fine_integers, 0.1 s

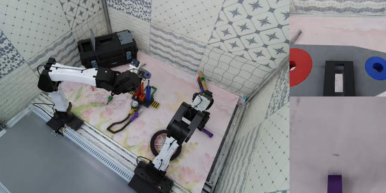R 380 -404 35, -4 -38 -92, 100 -10 0, 34. L 328 1 267, 86 1 -51, 1 -100 0, 30. Camera -131 -339 964, 46 30 -84, 54 -84 0
37962,-40386,3473,21114,19181,-4209,3415,32812,121,26737,-27260,-210,-15552,2995

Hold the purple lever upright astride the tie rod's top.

38058,-40870,1635,21018,19266,-4077,3396,33046,-417,24870,-27668,-41,-15487,0
